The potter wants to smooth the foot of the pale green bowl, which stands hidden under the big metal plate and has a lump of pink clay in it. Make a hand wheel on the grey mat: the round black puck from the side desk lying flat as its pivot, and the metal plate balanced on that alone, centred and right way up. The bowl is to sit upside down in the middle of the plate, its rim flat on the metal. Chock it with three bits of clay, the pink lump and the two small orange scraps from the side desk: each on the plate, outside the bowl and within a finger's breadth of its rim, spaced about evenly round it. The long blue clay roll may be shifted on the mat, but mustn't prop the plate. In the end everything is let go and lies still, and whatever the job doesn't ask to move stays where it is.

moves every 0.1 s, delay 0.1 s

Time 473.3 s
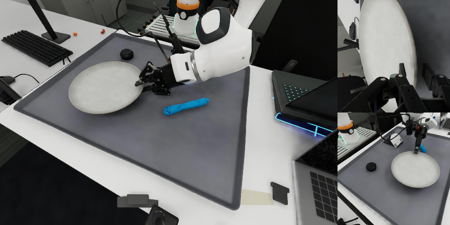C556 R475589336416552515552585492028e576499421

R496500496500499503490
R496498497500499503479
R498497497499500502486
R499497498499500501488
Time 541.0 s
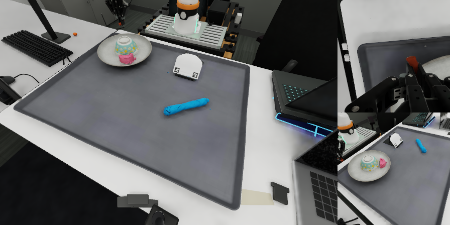C556 R443582441501600499587499452010e525443485

R536494478500510502491
R539496476501511503491
R533497480500508503491
R532501479500508504491
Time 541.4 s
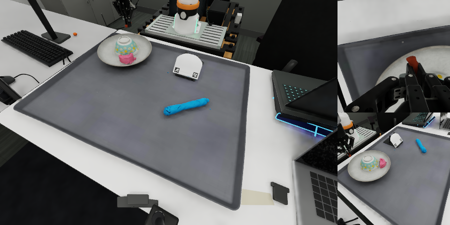C556 R455581432499600500582501443010e531443486

R532505478499509504491
R532508476499510505491
R524507482499508504491
R517511484499506504491
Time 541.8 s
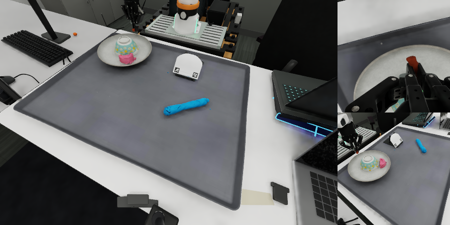C556 R463583427497600501578503437010e533443486

R509515487498505503491
R505518488498504503491
R503516491499503502491
R500516492
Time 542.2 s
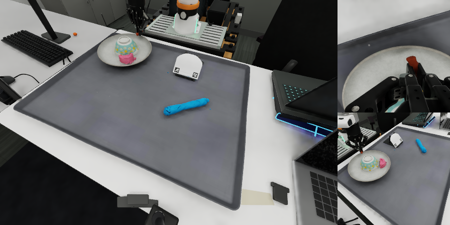C556 R467587423494600501575505434010e533443483

R497515493
R495514494
R493514494
R492513494
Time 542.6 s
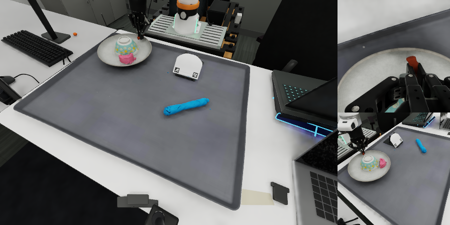C556 R467590422494600501574505434010e530443480

R492512494
R491512494
R492509495
R492506495
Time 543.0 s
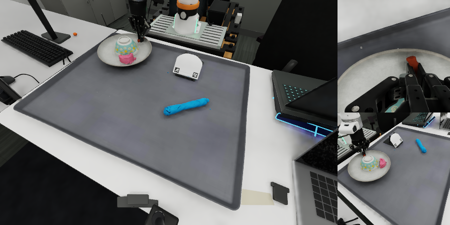C556 R467593421494600501575505434010e526443477

R493504496
R493502496
R494501497
R494501497
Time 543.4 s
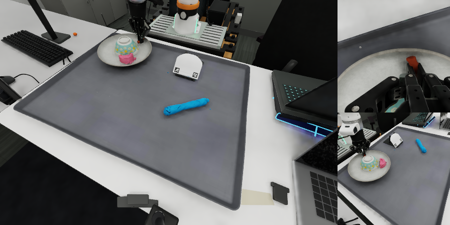C556 R467594421494600501574505433010e525444476

R495501498
R496502498
R498501499
hold
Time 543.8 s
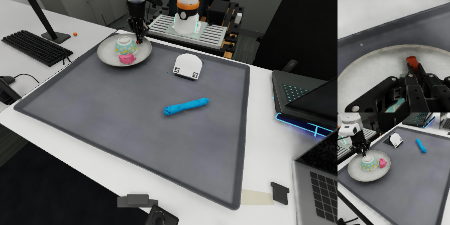C556 R465594420493600501574506433010e524444475

hold
hold
hold
R501499500500500500519
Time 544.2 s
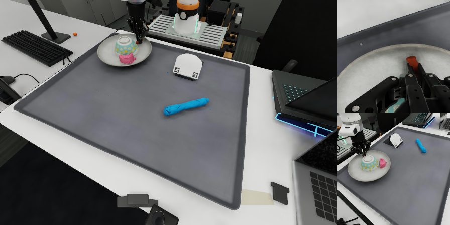C556 R465594420493600501574505433010e524444475

R501499500500500500519
R501499500500500500518
R501499500500500500509
R501499500
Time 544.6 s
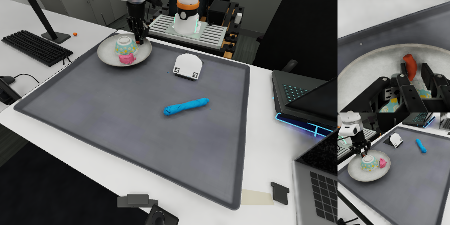C556 R465594420493600501574505433028e524444475

R501499500
R500499500
R500499501
R500499501
R500499501
R500499501
R502485502
R504471504
R499460510499501500500
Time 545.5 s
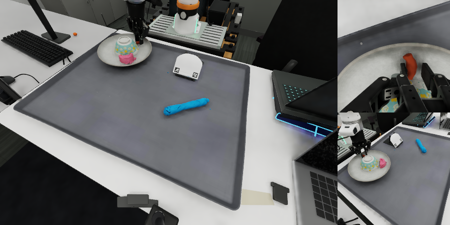C556 R465594420493600501574506433029e525444476

R495452514498502500500
R485457520497502499500
R478466524496503499500
R472474527496503498500
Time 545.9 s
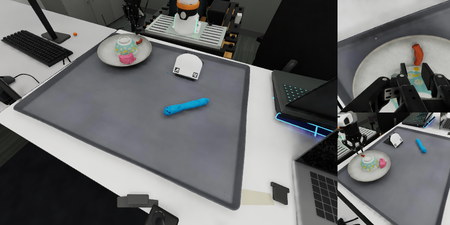C556 R461582424491600500571506430029e534443484

R480485521497502498500
R477489521497503498500
R473491520496504498500
R467490523496505498500
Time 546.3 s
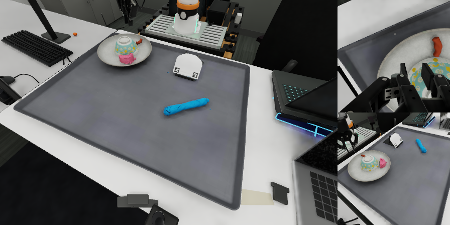C556 R452576431490599497567505426029e537444488

R473492519497503498500
R470496518497504499500
R467500517497505499500
R461502519496506500500
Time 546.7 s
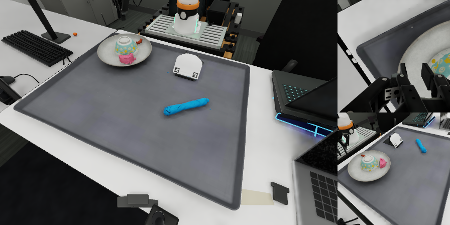C556 R444573436488599495562503422029e536444489

R467504514497504500500
R463509514497505501505
R460513512496506502505
R454516514496507503500
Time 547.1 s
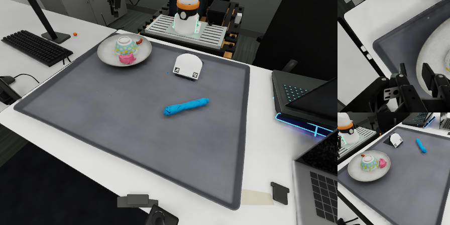C556 R433573442485599492556502417034e531443487

R462515512497505502500
R461519512498506502500
R458521511498507503500
R453524512497509504500
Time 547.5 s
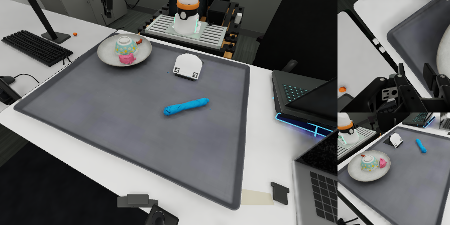C556 R424575445481598491550501413034e524443484

R462522510498507503500
R461524511498507503507
R458524511499508504507
R453526512499509506505
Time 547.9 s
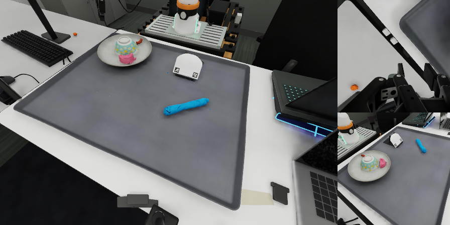C556 R414579448476597490541500409038e515445480

R462523511499507504500
R460524512499508505500
R457524512499509506500
R452524513499510507500
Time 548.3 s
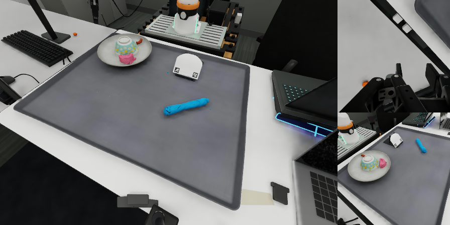C556 R402584451469595490530500405041e504448475

R462522511500507505500
R461523511500507505500
R458523511500508506500
R452524512500510508500
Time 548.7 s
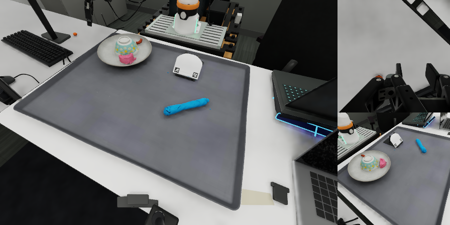C556 R391588454462592492521500402041e495452471

R462522510500508506500
R460523511500509507500
R458522511500511508500
R454522512499512508500
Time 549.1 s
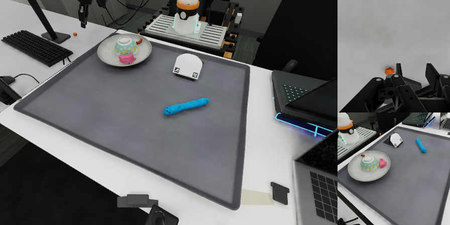C556 R380592457455589496512501401041e486458468

R462520510500510507500
R464520511500509506500
R468518511500508506500
R471516511500508505500
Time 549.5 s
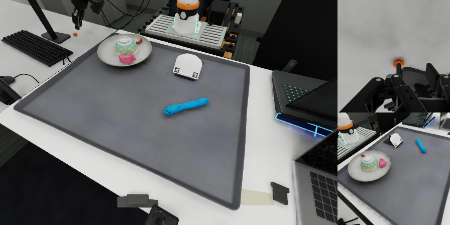C556 R370595459449586499503500400041e479464465

R475514510501507505500
R479513509501506504500
R482512508501505504500
R485511506501504503500
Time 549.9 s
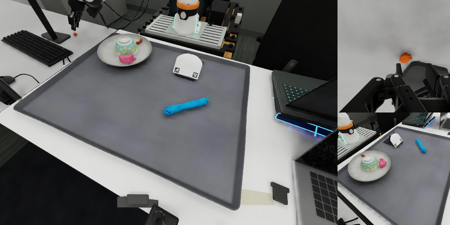C556 R365597461446584501497499400041e475467464

R486511506501504503500
R487510506502504503500
R487510507502504503500
R491510506502503502500
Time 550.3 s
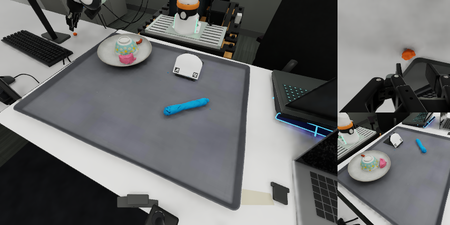C556 R361598462444583503494499400041e473470463

R494509504502502502500
R496508503
R497507503
R498507503
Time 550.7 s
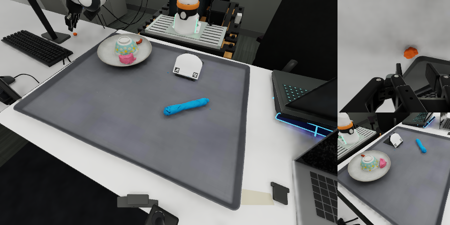C556 R360598462443582503493499400041e472471462

R499507503
R499507502
R499505501
R499502501
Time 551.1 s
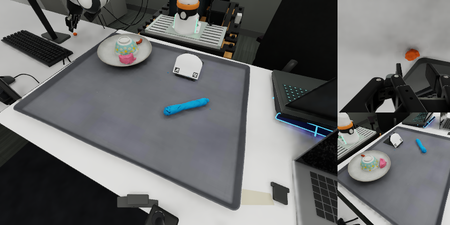C556 R360600463443582504491499400041e472472461

hold
R500498501
R500498501
hold
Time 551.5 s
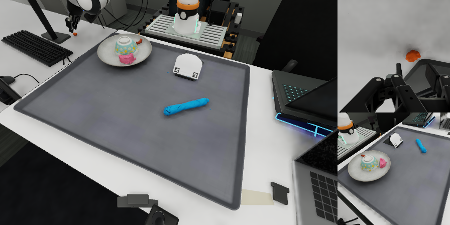C556 R359600463442581505491500400041e471473460

hold
hold
hold
hold
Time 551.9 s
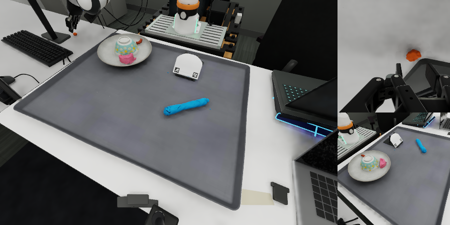C556 R359600463442581505492501400041e471474460

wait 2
R499505500
R497511500
R494517500
R491523499
R491520500
R491515500
R492510500499500501493
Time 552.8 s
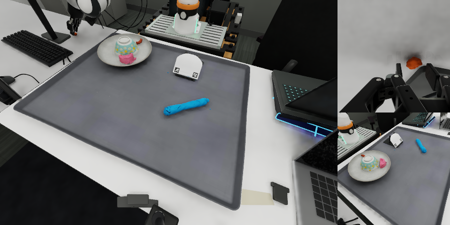C556 R359605463443582505492501400041e469476460

R493506499499500501493
R494504499499500501486
R495504500500500501491
R496504500500500501486
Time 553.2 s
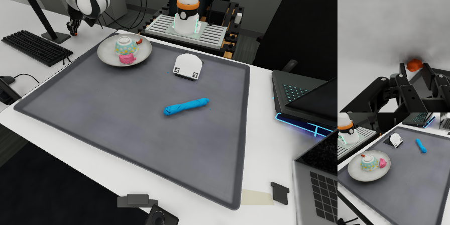C556 R358605463443582505492500400027e468477460

R498504500500500500492
R499503500500500500479
R499501500500500500484
R500501500500500500484
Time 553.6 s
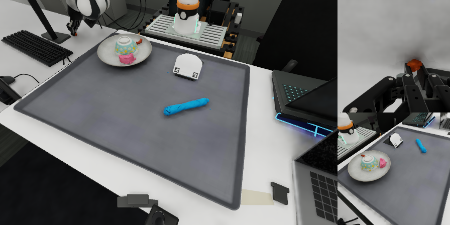C556 R357606463443582505491500400016e467478460

R500501500500500500484
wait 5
R501488500
R501476500
R501463500
R503453500
R506460498
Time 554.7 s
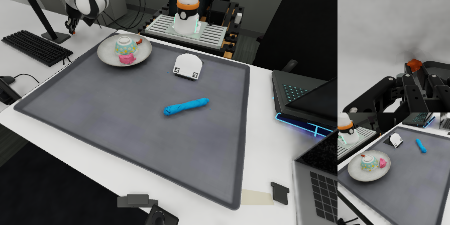C556 R354601464441580506492501400016e469476460

R511471497499500497490
R514484498499500497490
R515491499499500497490
R514494500500500497490
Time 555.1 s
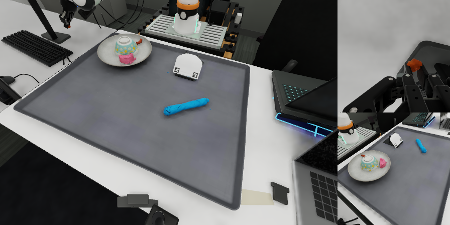C556 R354595463441580505492500400016e472473459

R513493499500500497490
R511492499
R508492498
R505495499
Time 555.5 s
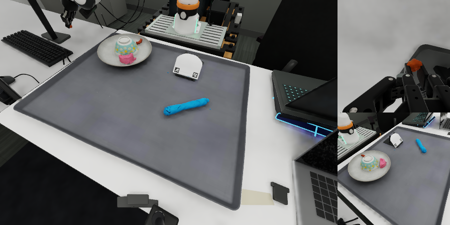C556 R356595463442581505492501400016e473472459

R502498501
R500501502
R498502502
R498502501
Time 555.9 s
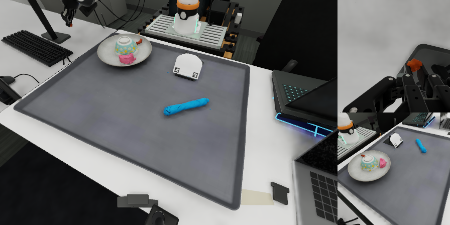C556 R358593463443582505492500400016e475470459

R497502500
R497502499
R497502499
R497502499
R497502499
R497502499
R509500490502495499490
R521497481504489498490
R530495475505486497490
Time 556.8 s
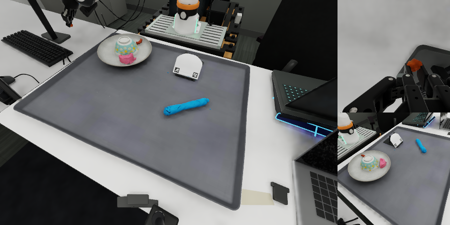C556 R358594462443582505494502400016e475470459

R539491472505483497490
R544486470506481496490
R542484475505482497490
R543482475506480497490
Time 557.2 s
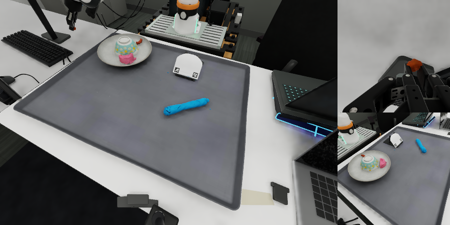C556 R366594453446584501510508401016e479467458

R545483475506479496490
R539485481505482496490
R540484479505480495490
R542483477506477495490
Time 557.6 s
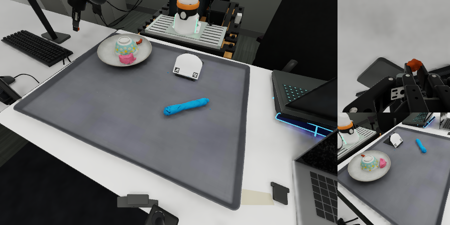C556 R375591446449586497528513405016e485461459

R543482475506475495490
R544481473506473495490
R542480475506473494490
R539480478507472494490
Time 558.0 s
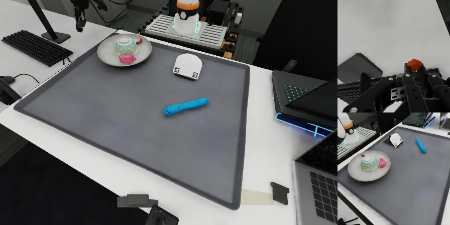C556 R385589437455589491551517416016e491457462

R534479483507472495490
R530479486506472495490
R526479488506472495490
R523479490506473496490
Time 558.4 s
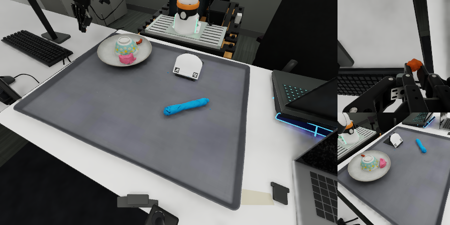C556 R394585429464592485574518435016e497452466

R519479492506473496490
R516479492505473496490
R512480492504473495490
R509480492504473495490
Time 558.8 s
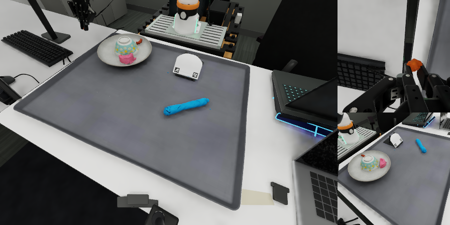C556 R400581425474595482590517459016e501450469

R508482493504473495490
R508484493503474495490
R509486493502474495490
R510487493502474495490
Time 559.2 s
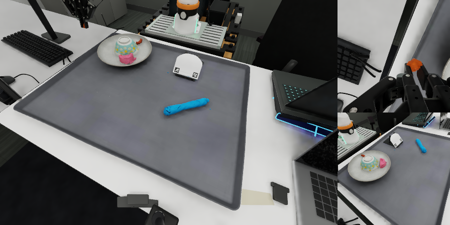C556 R403578422486597480598512487016e502449471

R510489494501473495490
R511490494500473495490
R511492494500474495490
R511494494499474494490
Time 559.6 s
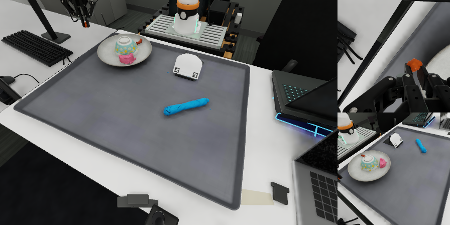C556 R407575419498598479599506516016e502449471

R512497494499474494490
R511500494498474494490
R511504494498475494490
R512506494497475493490
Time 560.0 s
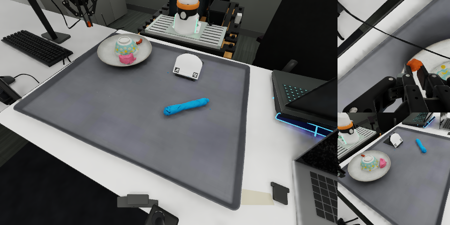C556 R413574416510597479590500543016e501449471

R513508495497475493490
R513508495496475492490
R514510495495475492490
R514511495495475492490
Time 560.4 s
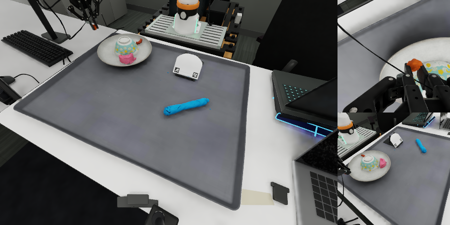C556 R420576414525595481573495569016e497451469

R515512496494475492490
R516513496494476491490
R516513496494476491490
R516513496494476491490
